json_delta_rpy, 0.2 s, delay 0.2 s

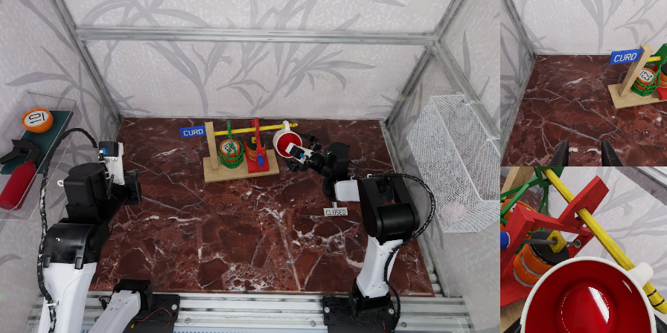R 481 -120 165, 67 74 -8, 60 -47 65, 86. L 246 302 334, 87 0 -49, 0 -100 0, 28. Camera -146 6 945, 57 0 -82, 2 -100 1

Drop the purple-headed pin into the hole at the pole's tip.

{"right": {"position": {"x": 0.0, "y": 0.5, "z": 0.0}, "grip": 1.00}, "left": {"grip": 0.30}}
